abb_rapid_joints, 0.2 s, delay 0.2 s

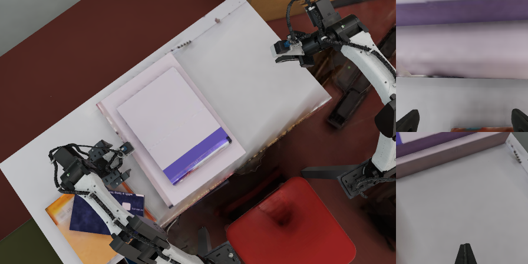R joints 0 120 107 -63 -43 -68, 449 -193 156, 16 68 -72, 96 -26 -3, 0. L joints 19 134 112 -71 27 103, 440 382 52, 10 -44 -89, -99 -13 -4, 93. Camera 275 182 1283, 9 -5 -99, -49 -87 0
T_ROB_R: MoveAbsJ [0.4,120.4,106.6,-63.5,-42.5,-68.5], vmax, fine, tool0;
T_ROB_R: g_MoveTo 0.0;
T_ROB_L: MoveAbsJ [18.9,133.7,111.9,-71.4,26.5,102.8], vmax, fine, tool0;
T_ROB_L: g_MoveTo 93.4;

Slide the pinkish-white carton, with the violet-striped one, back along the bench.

T_ROB_R: MoveAbsJ [0.4,120.2,106.6,-62.6,-42.8,-69.1], vmax, fine, tool0;
T_ROB_L: MoveAbsJ [18.0,134.0,108.7,-71.3,27.1,103.1], vmax, fine, tool0;
T_ROB_L: g_MoveTo 93.7;
